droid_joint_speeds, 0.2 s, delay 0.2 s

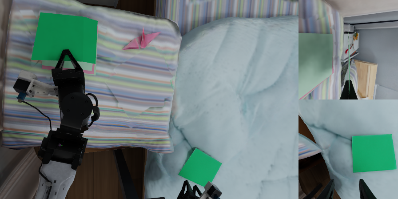R joints -91 73 20 -21 -27 -54, 74 -341 221, 46 -26 -85, -54 -84 -3, 41. L joints -16 108 58 23 -22 -96, 508 63 340, 89 14 -43, 44 -3 90, 0. Camera 456 -5 929, -10 -24 -97, 3 -97 24

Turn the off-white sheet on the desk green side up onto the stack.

[0.02, -0.03, -0.01, 0.01, 0.03, 0.02, 0.57, 0.00, 0.09, -0.05, 0.15, 0.02, 0.03, 1.00]
